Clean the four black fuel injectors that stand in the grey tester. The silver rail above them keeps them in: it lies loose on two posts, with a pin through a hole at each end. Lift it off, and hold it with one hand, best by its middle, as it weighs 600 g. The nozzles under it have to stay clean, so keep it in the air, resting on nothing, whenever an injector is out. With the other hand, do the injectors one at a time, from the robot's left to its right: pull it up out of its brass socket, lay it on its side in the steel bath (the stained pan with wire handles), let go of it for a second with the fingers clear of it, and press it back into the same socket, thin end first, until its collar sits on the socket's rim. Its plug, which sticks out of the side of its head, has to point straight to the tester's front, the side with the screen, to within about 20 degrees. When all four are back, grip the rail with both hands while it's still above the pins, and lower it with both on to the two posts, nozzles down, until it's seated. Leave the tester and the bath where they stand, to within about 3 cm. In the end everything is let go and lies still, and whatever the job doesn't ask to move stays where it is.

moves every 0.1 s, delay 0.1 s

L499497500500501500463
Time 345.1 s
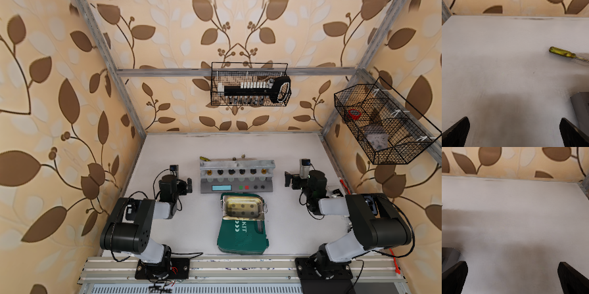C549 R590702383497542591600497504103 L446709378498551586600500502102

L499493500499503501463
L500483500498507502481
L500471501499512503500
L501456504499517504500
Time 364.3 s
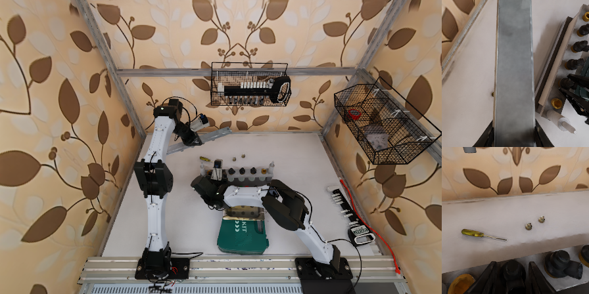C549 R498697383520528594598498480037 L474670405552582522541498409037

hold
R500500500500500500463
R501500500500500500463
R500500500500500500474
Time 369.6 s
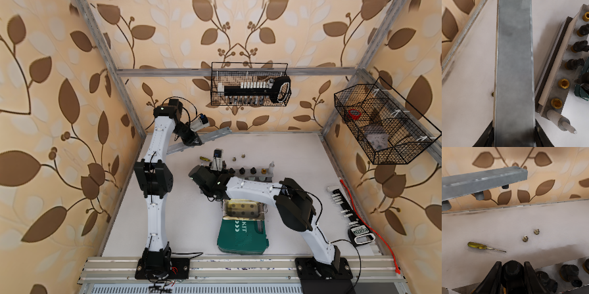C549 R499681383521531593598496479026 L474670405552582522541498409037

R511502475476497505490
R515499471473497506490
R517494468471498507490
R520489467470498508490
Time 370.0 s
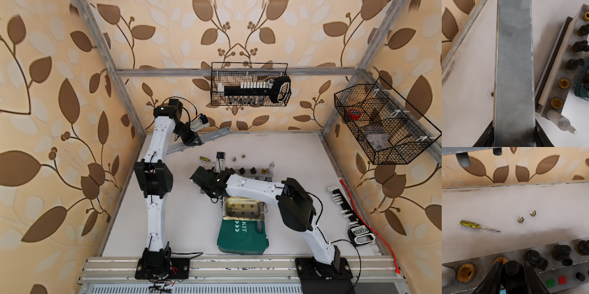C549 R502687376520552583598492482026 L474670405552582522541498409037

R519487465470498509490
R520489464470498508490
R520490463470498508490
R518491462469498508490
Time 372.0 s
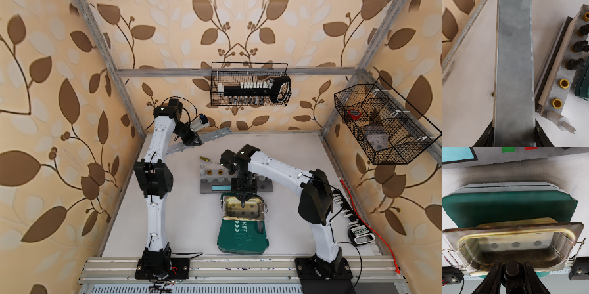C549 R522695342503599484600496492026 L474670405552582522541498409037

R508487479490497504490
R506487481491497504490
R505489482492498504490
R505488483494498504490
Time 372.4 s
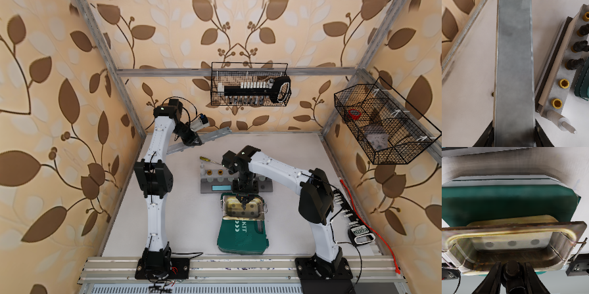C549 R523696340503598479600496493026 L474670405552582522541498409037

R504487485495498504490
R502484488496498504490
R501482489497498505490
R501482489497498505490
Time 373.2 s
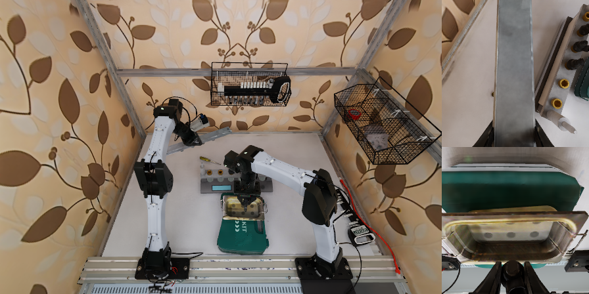C549 R524693337499597476600500494026 L474670405552582522541498409037

R502500497
hold
hold
hold
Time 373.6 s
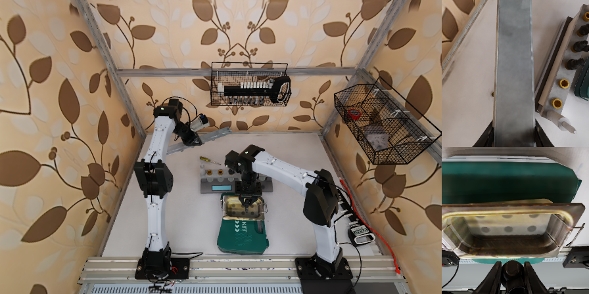C549 R525693336500597475600499495026 L474670405552582522541498409037

R499501502
R499501502
R499501502
R499501502
R499501501
hold
R500502501
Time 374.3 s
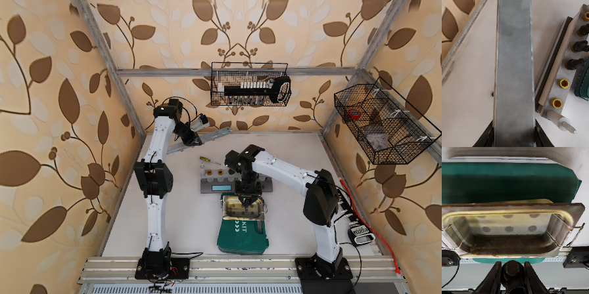C549 R524692336500597475600499495026 L474670405552582522541498409037

R500502501
R500502501
R500502500
R500502500
R500502500
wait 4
R500504502
R500508504499500500490
R500515507498499500490
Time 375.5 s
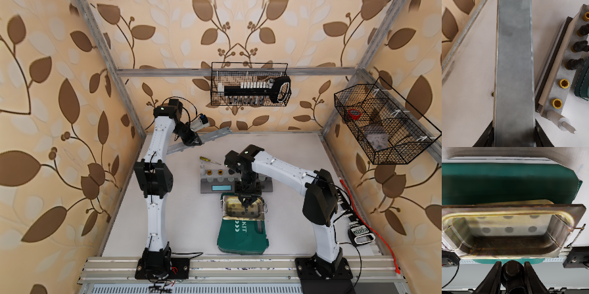C549 R524693336500597474600498494026 L474670405552582522541498409037

R501522510
R500526509498498501490
R500526506
R499522502
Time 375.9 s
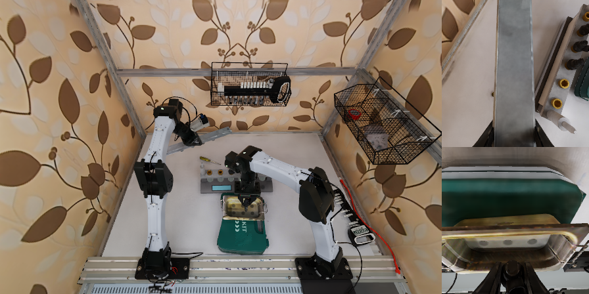C549 R525700339501596473600497494026 L474670405552582522541498409037

R499519499
R498515498
R498514497
R498513497
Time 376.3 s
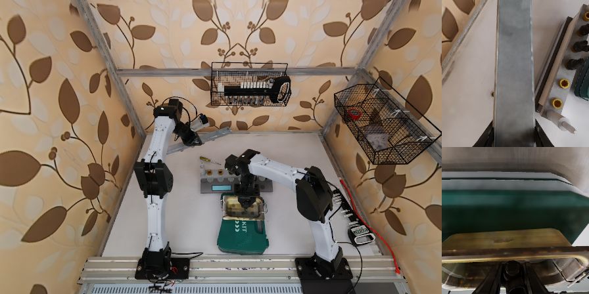C549 R525704339501596473600497495026 L474670405552582522541498409037

R499512497
R499511495
R498510494
R498508494
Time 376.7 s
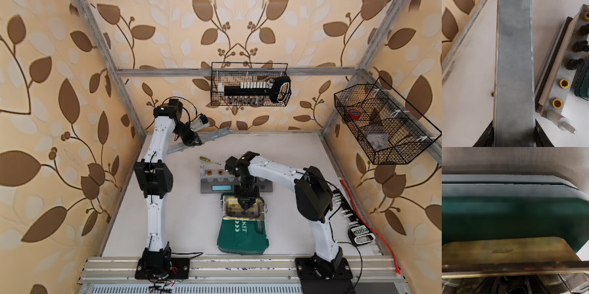C549 R525707339501596473600497495026 L474670405552582522541498409037

R498505495
R498503495
R498503495
R498503495
R498503495
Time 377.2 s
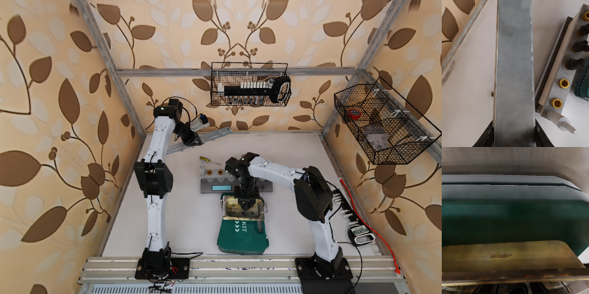C549 R525707339501596473600498495026 L474670405552582522541498409037

R498503495
R498503495
R498503495
R498503495499499501515
R498502495499499501515
R498501495499499501514
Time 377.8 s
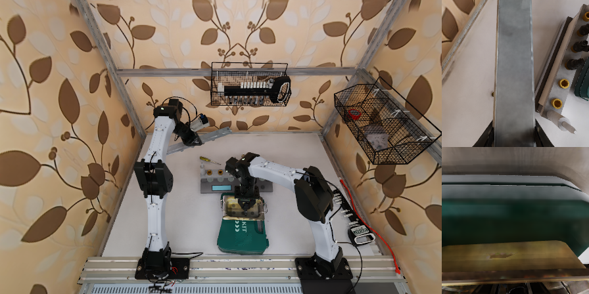C549 R525708338501596472600498495040 L474670405552582522541498409037

R499498497
R500490498
R500482499
R500469496
R499456495
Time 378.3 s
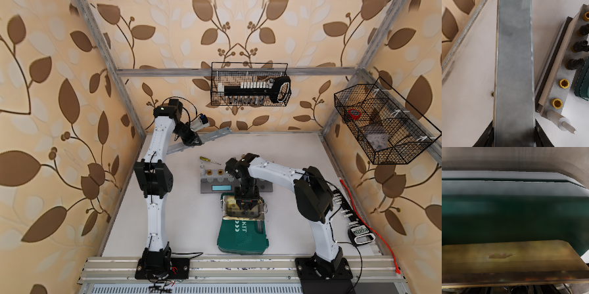C549 R525706338501596472600498495040 L474670405552582522541498409037

R500456492
R503459490
R505470491
R506477494
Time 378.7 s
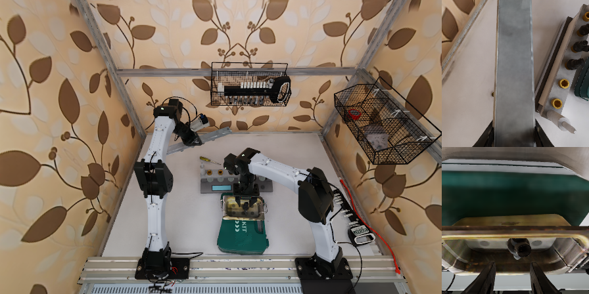C549 R524698337501596471600498497040 L474670405552582522541498409037

R504483497
R503484499
R502484500
R501485500
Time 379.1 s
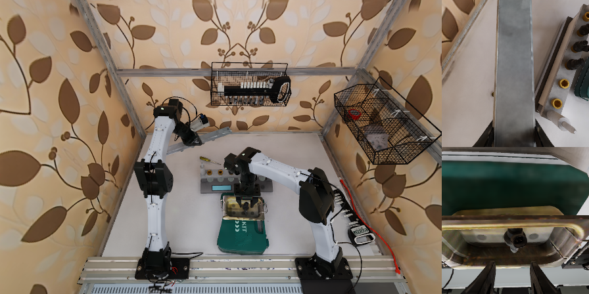C549 R524697336502595470600497497040 L474670405552582522541498409037

R501486500502501502500
R501490500
R501496500
hold
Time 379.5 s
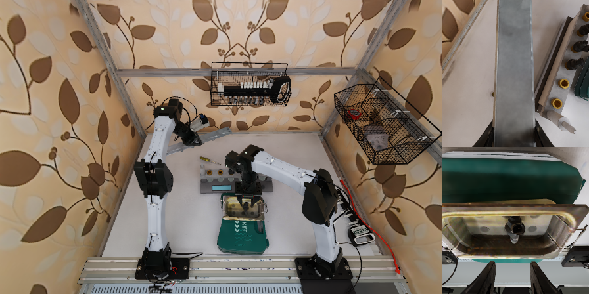C549 R525693336500596472600499496040 L474670405552582522541498409037

R500503501
R500503501
R500503501
R500503501
R500502501
R500503501
R500502501
R500502501
R500502500
R500502500
R499502500
R500502500
R500502500
R500502500
hold
R501506503
R502510506498501499500
R503518510497501499500
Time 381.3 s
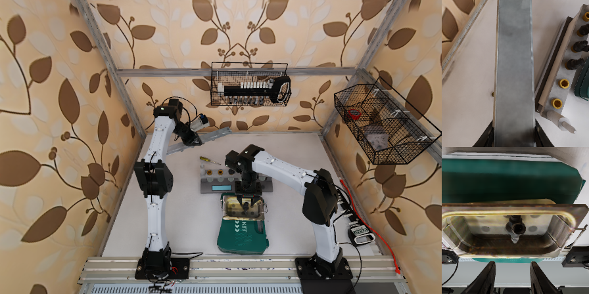C549 R524693336499596473600500496040 L474670405552582522541498409037

R504524512496501499500
R503520510497500500500
R502519505
R500516501
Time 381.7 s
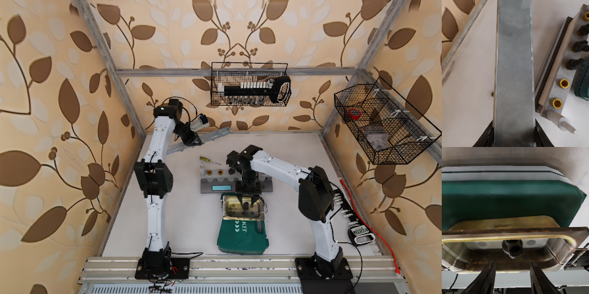C549 R526699340499595470600498493040 L474670405552582522541498409037

R500516500
R499515500
R499513501
R499513500
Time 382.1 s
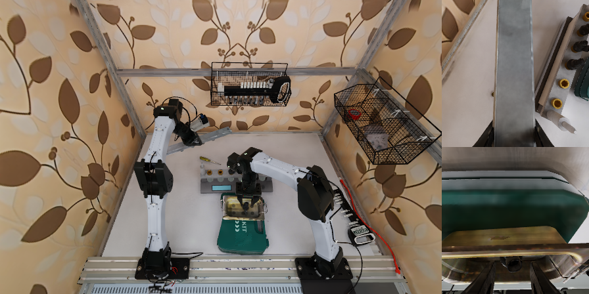C549 R526703340499595470600499493040 L474670405552582522541498409037

R500513500
R500514500
R500512500
R500509499
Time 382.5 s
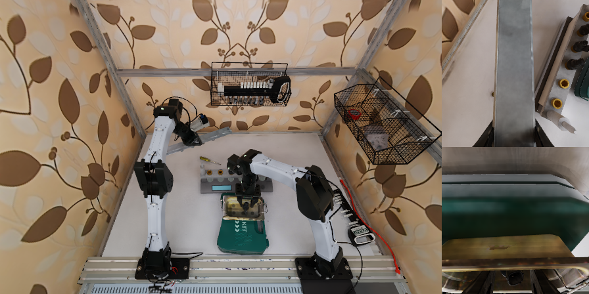C549 R525706340499595470600499493040 L474670405552582522541498409037

R500506499
R501504499
R501504499
R501504499
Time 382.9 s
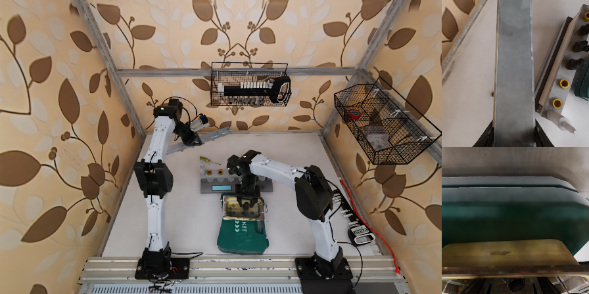C549 R525706340498595470600500493040 L474670405552582522541498409037

R501504498
R501503499
hold
hold
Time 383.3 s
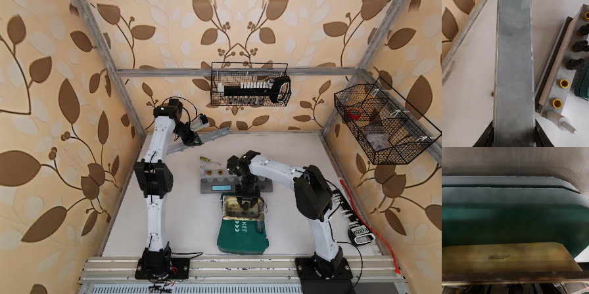C549 R526707340499595469600499494040 L474670405552582522541498409037

hold
hold
R500499500500501500460
R500499500500501500460
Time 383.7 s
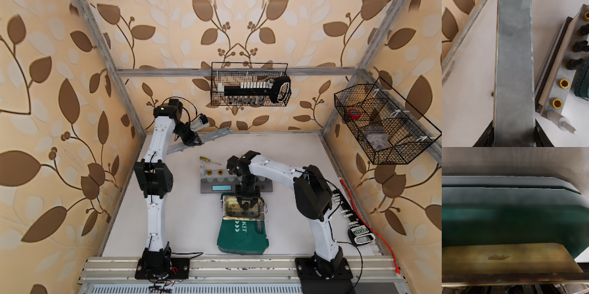C549 R525707340499595469600499495026 L474670405552582522541498409037

R500499500500501499474
R500499500500501499474
R500499500500501499474
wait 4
R500494499
R499489498500499500490
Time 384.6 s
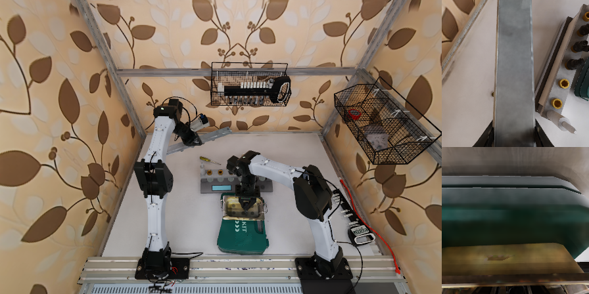C549 R526707340499595469600499494026 L474670405552582522541498409037

R498477498501499500490
R497467498503499500490
R494464502508499499490
R493465505513500498490
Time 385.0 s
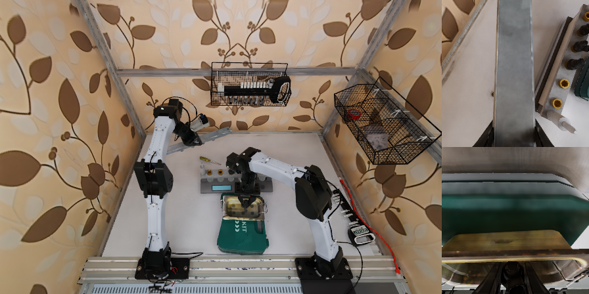C549 R524701341499596471600499494026 L474670405552582522541498409037

R491469511519500497490
R490470517524501497490
R488470522528501497490
R487468526531502498490
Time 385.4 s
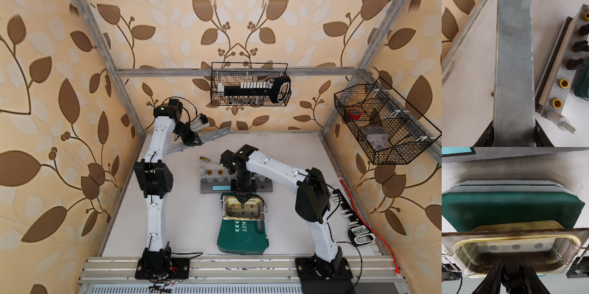C549 R520696343504599486600495494026 L474670405552582522541498409037

R485468529533502499490
R484467532534502500490
R484466534535502501490
R483465535535503501490
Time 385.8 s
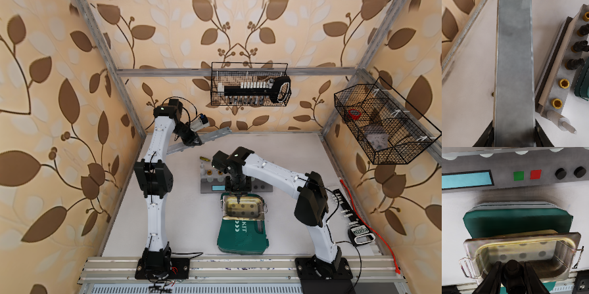C549 R516691349509599511599492492026 L474670405552582522541498409037

R483465535536503501490
R482464536536503501490
R482467536536502501490
R481468536536502501490
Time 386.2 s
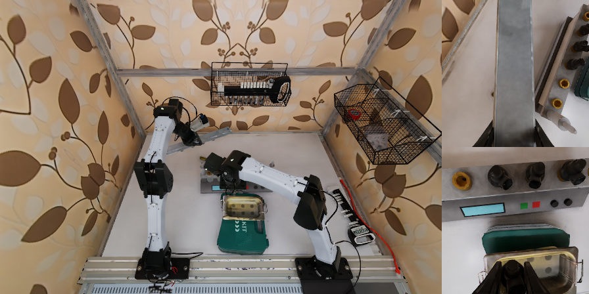C549 R512686356512592538599491490026 L474670405552582522541498409037

R481470536536503500490
R480471536536503500490
R480474535535503499490
R479475535535503499490
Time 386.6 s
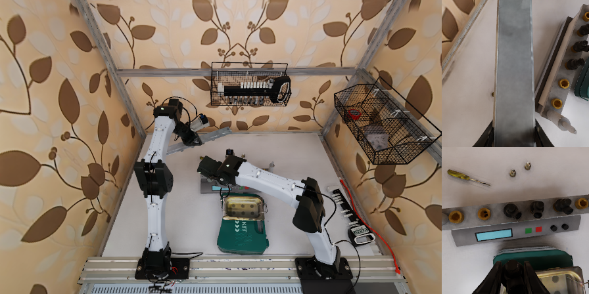C549 R507681364515578561599492487026 L474670405552582522541498409037

R480475534536503499490
R480474533536503499490
R481475531536503498490
R481476530535502498490
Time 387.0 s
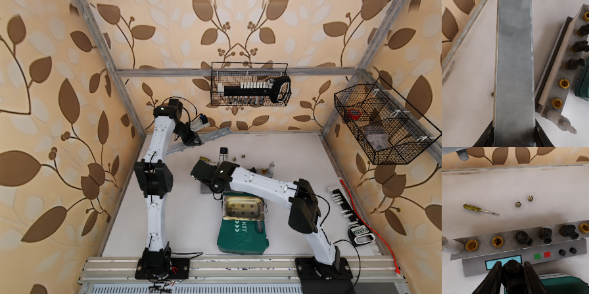C549 R502677372517558580598494483026 L474670405552582522541498409037

R484481529532503498490
R486484528529503499490
R484478523525502504490
R484473519521502508490
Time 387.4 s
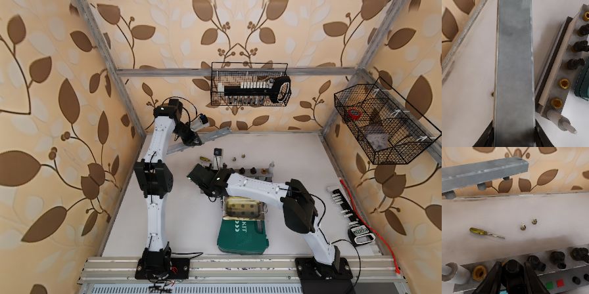C549 R498678379518538591598494483026 L474670405552582522541498409037

R490482518516503509490
R498496518512504507490
R504512514508504503490
R507520511506504501490
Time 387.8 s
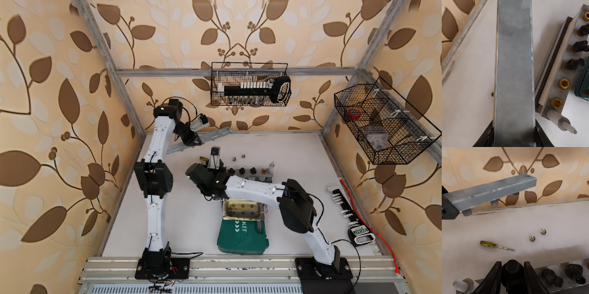C549 R495677382516531594599501483026 L474670405552582522541498409037

R505513507506504501490
R503506503506503502490
R503501501505503502490
R504501501505503501490
